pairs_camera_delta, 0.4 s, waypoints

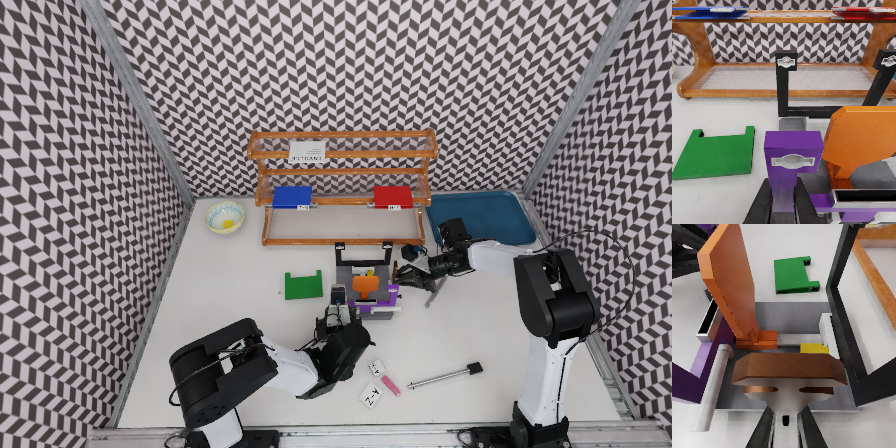R 164 146 930, -85 34 41, 1 -77 64, 17. L 7 188 858, 1 -58 81, 100 -2 -2, 16. Camera 875, -2 -63 -77

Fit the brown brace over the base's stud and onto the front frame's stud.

R: position x=-2 y=-13 z=+2 rotation rx=+10.1 ry=-1.2 rz=+0.5 grip=-17 | L: position x=+0 y=+0 z=+0 rotation rx=+0.0 ry=+0.0 rz=+0.1 grip=-16
